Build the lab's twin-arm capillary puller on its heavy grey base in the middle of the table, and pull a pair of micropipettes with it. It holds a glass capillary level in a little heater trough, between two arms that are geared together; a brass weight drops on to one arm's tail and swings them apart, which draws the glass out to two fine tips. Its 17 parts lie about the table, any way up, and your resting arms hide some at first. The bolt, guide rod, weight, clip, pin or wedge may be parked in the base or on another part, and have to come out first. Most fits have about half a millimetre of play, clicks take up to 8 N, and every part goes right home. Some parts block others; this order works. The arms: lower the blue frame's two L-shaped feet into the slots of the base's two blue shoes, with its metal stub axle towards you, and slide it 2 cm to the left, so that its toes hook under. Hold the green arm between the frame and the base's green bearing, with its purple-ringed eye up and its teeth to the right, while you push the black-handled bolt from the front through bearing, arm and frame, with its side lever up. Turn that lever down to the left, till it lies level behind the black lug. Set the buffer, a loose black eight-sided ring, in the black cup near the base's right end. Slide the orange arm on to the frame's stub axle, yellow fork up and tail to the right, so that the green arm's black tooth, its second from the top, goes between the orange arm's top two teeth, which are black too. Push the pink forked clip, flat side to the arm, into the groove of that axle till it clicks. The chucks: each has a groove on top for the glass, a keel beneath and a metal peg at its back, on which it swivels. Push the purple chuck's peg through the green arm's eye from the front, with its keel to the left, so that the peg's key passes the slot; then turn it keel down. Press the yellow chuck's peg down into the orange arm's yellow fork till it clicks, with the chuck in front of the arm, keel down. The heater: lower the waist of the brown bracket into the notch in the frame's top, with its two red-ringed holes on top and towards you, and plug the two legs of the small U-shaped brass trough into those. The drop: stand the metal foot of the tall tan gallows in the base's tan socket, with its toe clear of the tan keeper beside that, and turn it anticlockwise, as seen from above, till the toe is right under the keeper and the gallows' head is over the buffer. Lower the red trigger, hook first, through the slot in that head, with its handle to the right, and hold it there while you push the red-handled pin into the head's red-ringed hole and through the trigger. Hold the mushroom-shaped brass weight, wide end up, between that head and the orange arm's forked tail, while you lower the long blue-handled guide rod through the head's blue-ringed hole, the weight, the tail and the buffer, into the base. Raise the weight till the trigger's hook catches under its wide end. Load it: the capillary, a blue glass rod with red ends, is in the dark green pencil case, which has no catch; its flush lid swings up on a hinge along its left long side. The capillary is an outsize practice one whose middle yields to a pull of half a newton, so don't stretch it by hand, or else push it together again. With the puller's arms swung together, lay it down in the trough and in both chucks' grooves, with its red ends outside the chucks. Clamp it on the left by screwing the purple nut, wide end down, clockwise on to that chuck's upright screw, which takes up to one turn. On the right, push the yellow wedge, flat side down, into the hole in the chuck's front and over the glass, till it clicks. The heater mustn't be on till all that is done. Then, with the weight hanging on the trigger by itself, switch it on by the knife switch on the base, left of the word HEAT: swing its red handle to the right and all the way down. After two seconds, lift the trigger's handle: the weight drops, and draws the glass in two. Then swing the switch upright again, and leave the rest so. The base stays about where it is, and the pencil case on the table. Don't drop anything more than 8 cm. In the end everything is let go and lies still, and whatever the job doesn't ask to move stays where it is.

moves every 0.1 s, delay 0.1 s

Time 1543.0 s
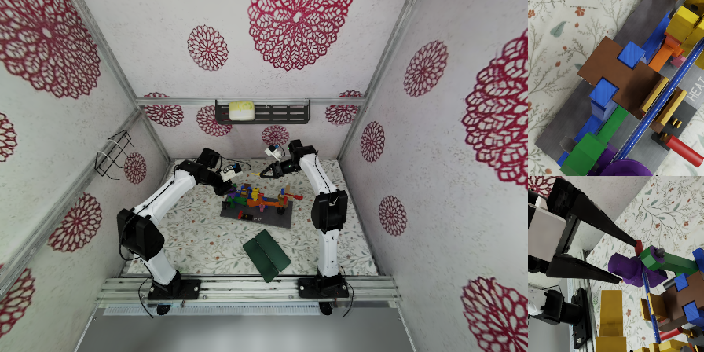C550 R494653376406532488518578561014 L462671373548583529543507410040

hold
hold
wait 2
R503499492502504497490 L495491496
R505499485503508495490 L490481493
